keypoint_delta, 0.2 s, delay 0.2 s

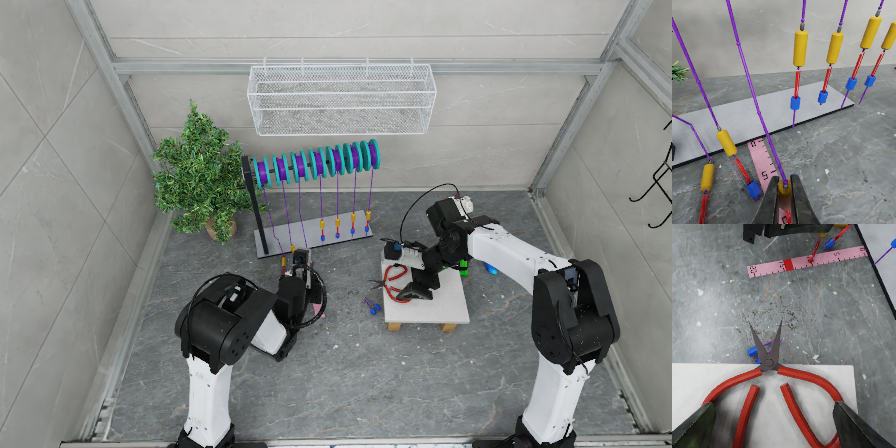R 150 792 480, -62 79 1, 0 0 100, 84. L -66 829 540, 20 26 94, 98 -2 -21, 10. Camera 895, 0 77 64, 100 0 0

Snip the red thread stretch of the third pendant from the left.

R500500500500500496500500505 L485515508517499496482499504
